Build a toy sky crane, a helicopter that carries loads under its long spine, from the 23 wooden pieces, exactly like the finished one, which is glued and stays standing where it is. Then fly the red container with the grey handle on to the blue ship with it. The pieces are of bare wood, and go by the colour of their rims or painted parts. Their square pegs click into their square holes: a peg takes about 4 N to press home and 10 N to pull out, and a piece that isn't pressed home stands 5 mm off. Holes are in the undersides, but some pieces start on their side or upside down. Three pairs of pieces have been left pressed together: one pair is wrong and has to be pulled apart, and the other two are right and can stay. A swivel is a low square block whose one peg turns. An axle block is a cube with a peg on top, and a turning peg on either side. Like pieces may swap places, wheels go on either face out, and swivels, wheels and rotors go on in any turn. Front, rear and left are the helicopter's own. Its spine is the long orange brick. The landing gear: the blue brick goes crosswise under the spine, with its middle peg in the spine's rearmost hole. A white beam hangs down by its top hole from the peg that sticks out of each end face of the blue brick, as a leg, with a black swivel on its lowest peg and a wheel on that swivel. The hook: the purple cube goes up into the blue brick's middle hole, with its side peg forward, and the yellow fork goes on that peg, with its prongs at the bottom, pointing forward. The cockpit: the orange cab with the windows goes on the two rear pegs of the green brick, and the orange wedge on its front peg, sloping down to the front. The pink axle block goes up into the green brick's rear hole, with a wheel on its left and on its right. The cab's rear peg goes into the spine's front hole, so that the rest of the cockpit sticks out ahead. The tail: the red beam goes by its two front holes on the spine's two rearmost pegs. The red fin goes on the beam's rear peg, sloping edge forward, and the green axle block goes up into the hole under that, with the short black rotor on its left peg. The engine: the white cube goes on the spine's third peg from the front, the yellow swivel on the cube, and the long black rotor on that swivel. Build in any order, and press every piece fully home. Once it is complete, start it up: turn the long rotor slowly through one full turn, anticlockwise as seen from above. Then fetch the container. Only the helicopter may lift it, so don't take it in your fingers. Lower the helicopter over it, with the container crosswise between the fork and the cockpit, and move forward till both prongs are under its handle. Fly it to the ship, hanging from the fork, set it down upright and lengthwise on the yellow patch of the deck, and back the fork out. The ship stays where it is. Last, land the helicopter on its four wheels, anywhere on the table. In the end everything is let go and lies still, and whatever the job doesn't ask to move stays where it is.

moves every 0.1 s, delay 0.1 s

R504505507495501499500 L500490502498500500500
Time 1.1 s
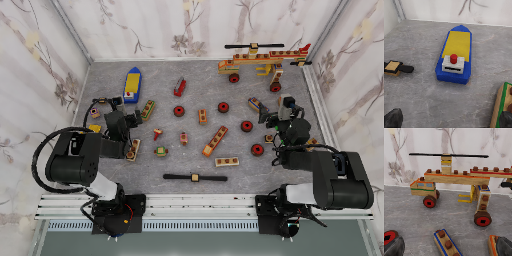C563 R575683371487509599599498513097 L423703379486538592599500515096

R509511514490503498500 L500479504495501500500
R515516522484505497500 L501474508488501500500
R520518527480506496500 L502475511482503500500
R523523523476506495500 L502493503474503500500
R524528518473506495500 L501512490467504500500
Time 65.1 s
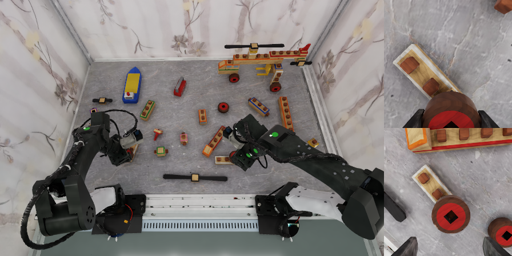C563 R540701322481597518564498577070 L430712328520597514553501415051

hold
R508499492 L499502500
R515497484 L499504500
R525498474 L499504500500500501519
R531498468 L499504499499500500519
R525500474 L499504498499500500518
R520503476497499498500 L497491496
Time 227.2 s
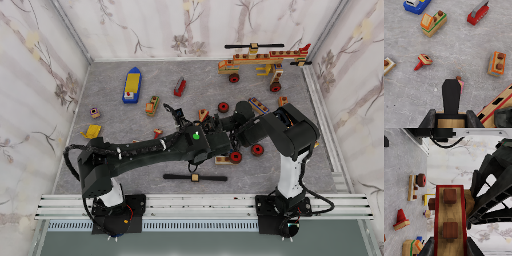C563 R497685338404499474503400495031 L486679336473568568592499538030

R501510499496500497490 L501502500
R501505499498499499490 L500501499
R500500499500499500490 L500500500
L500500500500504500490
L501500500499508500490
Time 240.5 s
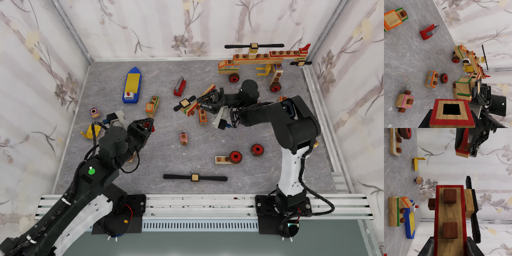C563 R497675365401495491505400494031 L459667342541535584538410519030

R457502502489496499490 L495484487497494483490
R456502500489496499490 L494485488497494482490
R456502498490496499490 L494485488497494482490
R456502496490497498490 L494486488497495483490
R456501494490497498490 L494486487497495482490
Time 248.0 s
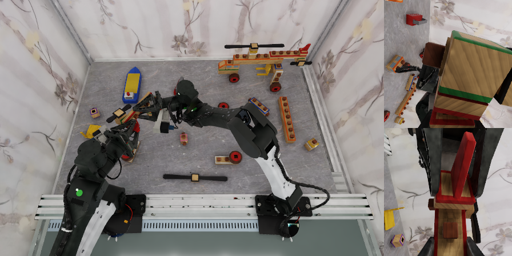C563 R446663348405490469506401516031 L449661337543518589482406528030

R500499498 L499504501
R500499498 L499504501
R500499498 L499503501
R500499498 L499504500
R500500498 L500504500
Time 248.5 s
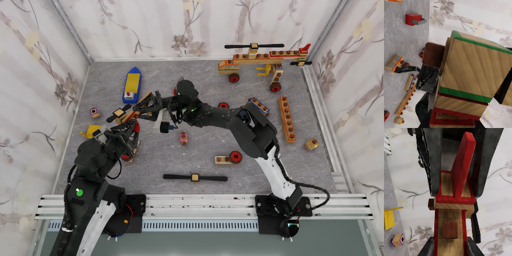C563 R446663348405490470506401516031 L449661337543517589481406527030

R500499498 L500503500
R500499498 L500503500
L499503500
R500499498 L500503500
L499503500499498503490
R499500498 L498503501500496505490
R499500498 L497503502502493508490
R499500498 L496503502503490511490
R499500498 L494503502505487514490
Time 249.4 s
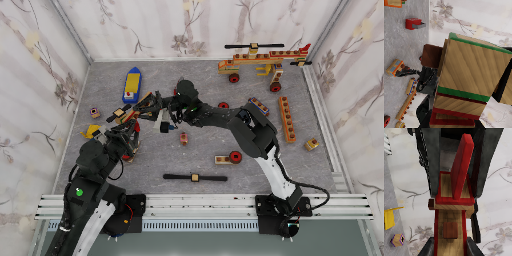C563 R446663348405490470506401516031 L449661338539517590484405525030

R499500498 L492502503506485516490
L486499505508482516490
R502500507 L481492506511480516490
R505500507500501500490 L477488507510481511490
R506500502501499500490 L475486507509483506490
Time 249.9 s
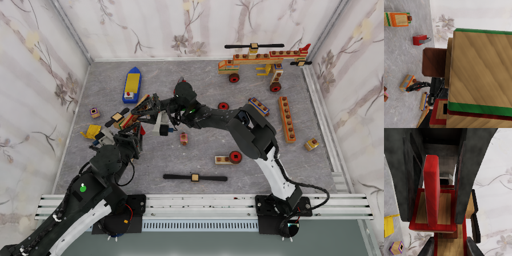C563 R445663344407490466506401515031 L451665337527521594502402521030

R506500499 L476485506507486502490
R506500497501497500490 L476485505506486500490
R507500497501496500490 L477485504504486496490
R507500496501496499490 L478485504503486493490
R507500496501496499490 L478485503504490495490
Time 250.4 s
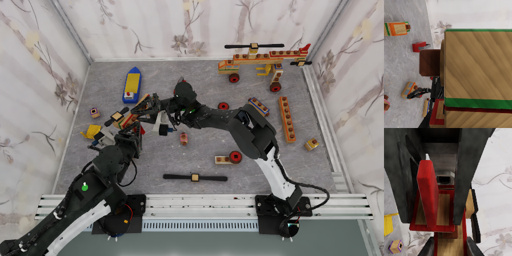C563 R445663345406489467506401515031 L450665338524519595505402519030

R507501496501496499490 L478485503505493498490
R507500496501496500490 L478486502507492502490
R508500494501495499490 L479487501508489506490
R508500494501494499490 L480487502508484505490
R509500495501494499490 L479486504506479502490
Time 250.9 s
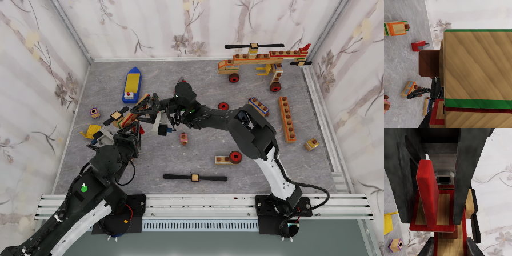C563 R444663345406489468506401515031 L449665338525519595508402517030

R508500495501495499490 L477485505504479496490
R506500496501497500490 L476483505502481491490
R503499495 L474482502502488489490
R502497494 L474481501503492491490
R502497494 L474481500505494497490
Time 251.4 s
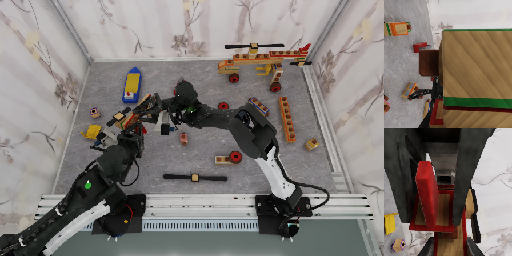C563 R446664345406490466505401515031 L451666338523520595506402519030

R503497494501497500490 L475482500507493502490
R503497494501496500490 L475483502507487503490
R504497495501497500490 L474483503506482500490
R502498499500498500490 L478483503506483499490
R501499502499500500490 L480483503506485498490
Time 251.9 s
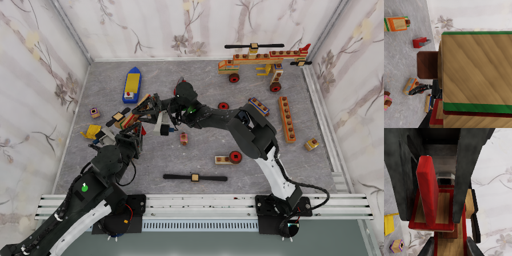C563 R446664345407490465506401515031 L451666338528520594508402519030

R498499505499503500490 L482482503505487497490
R497499507498504500490 L483482502505489496490
R496499510498505500490 L486482502505491495490
R494499513497507500490 L489482501505492495490
R494499513497507500490 L489482501505492495490
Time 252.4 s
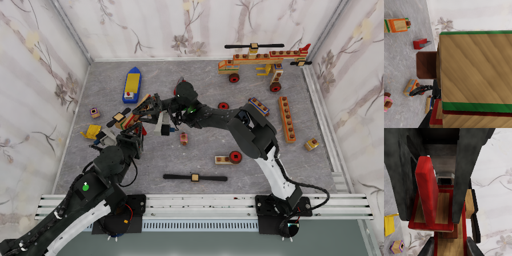C563 R446664345407490465506401514031 L451666338527520594508402518030

R494499513497507500490 L488482502505492496490
R494499513497507500490 L487482502505492496490
R494500513497507500490 L488482502505493496490
R495499512498507500490 L489482501505493496490
R495500511498506500490 L490483501505493496490
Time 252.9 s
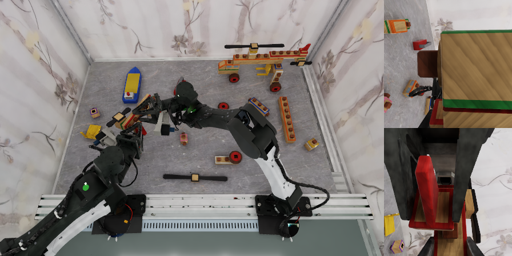C563 R446663345406489466506401515031 L451666338524519595507402518030

R496500509498505499490 L492484501504495496490
R497502506499503499490 L494485500503496496490
R498504503 L497489499503499497490
R499504501 L501494499
R499503499
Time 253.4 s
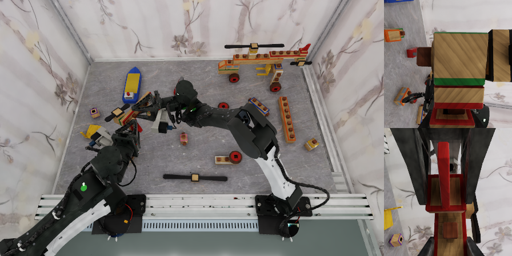C563 R445663348405489471506402516031 L447661338519514597503401514030

R499503498 L503501500
R499502498 L504502500
R499502498 L504503500
R500502499 L504503499
R500502499 L504503499
L503503500
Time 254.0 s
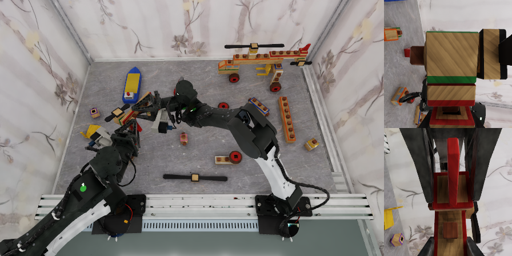C563 R445663348405490471506401516031 L448661338520514597502401514030

L502503500
L501503500
L500503500
L500502500
L500502500
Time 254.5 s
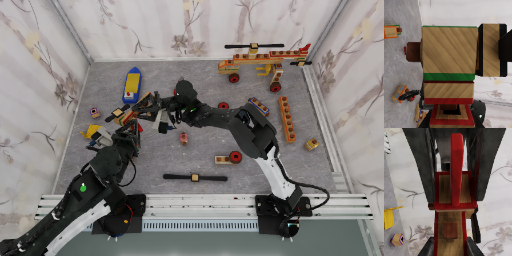C563 R445663348405490471506401516031 L449661338521514597502401514030

L499502500
L504501498
R499500500 L508500496500500500490
R500500499 L507500497
R500500500 L502498498498500496490
L497496498497500493490
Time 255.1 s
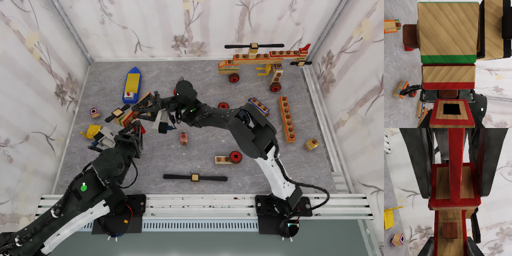C563 R445664348405490471506401516031 L451661337524514596504401514030

L498494496494504488490
L500492493493508485490
L501491493494508487490
L506493490493511487490
L508495489491513487490
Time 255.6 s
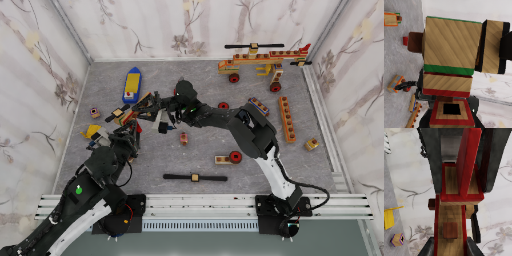C563 R445664348405490471506401516031 L449660336529516594493402519030

L507493489492512486490
L508493489493511487490
L511495490495510491490
L509495492496508494490
L505494494498505495490
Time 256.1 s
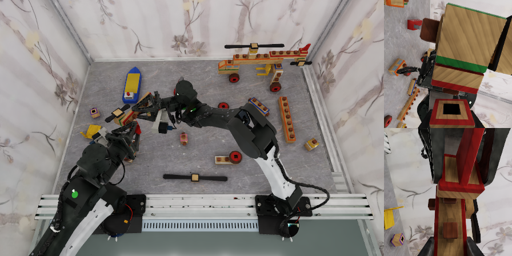C563 R445664348405490471506401516031 L450660334539519590485405527030

L502493496499502496490
L502492496500502496490
L501493497
L500495498
L500498499
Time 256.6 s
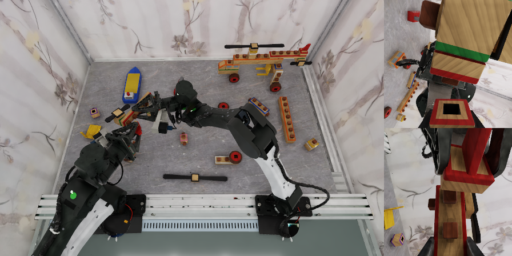C563 R445664348405490471506401516031 L451659333543519588483406529030

hold
hold
hold
L496500503499500500490
L493501505499501499490
L492502506498502499490
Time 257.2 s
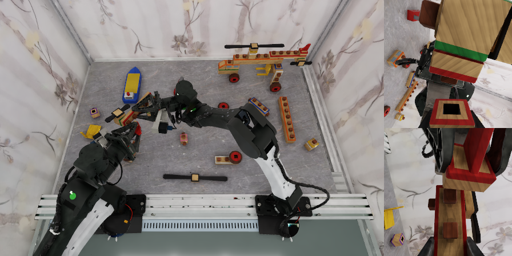C563 R445664348405490471506401516031 L450658334542519589481406529030

L500504503498505500490
L506505502499507501490
L506506503499507502490
L502506504500505502490
L500506506500503502490
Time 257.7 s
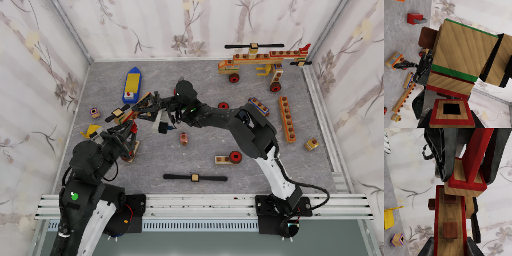C563 R445663348405490471506401516031 L447659335542519589478407530030

L502506505500504502490
L504506504500504502490
L504505504500503502490
L504505504501503502490
L503505504501502502490
